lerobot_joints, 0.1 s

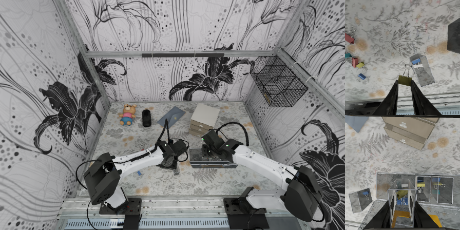R joints 39 76 51 -41 9 39, 248 -139 120, 42 13 -90, 0 -99 -14, 33. L joints -55 90 62 -54 -8 -45, 189 79 93, 21 1 -98, -16 -99 -4, 26. Camera -123 51 882, 64 0 -76, -1 -100 0
{"right_j1.pos": 39.0, "right_j2.pos": 75.6, "right_j3.pos": 50.8, "right_j4.pos": -41.2, "right_j5.pos": 9.5, "right_j6.pos": 39.4, "right_grip.pos": 36, "left_j1.pos": -54.7, "left_j2.pos": 90.0, "left_j3.pos": 62.1, "left_j4.pos": -54.4, "left_j5.pos": -7.9, "left_j6.pos": -45.3, "left_grip.pos": 28}

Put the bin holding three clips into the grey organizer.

{"right_j1.pos": 38.7, "right_j2.pos": 75.0, "right_j3.pos": 49.7, "right_j4.pos": -40.6, "right_j5.pos": 10.7, "right_j6.pos": 38.8, "right_grip.pos": 32, "left_j1.pos": -64.1, "left_j2.pos": 101.8, "left_j3.pos": 73.4, "left_j4.pos": -59.3, "left_j5.pos": -12.9, "left_j6.pos": -86.9, "left_grip.pos": 20}
